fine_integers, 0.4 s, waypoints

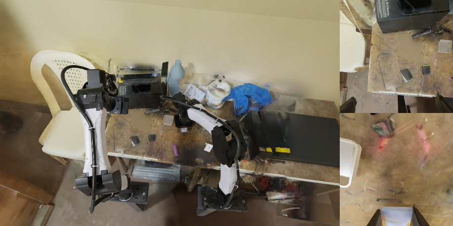R 353 -28 56, 21 -1 -98, 17 -98 4, 34. L 281 275 303, 48 0 -88, 1 -100 1, 92. Camera -150 32 970, 53 2 -85, 7 -100 2
35337,-2794,5588,30866,2751,3345,3360,28150,27509,30331,30374,240,7825,9180

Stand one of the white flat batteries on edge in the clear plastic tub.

34778,975,10144,29719,868,9077,2849,28147,27506,30337,30372,242,7828,9180
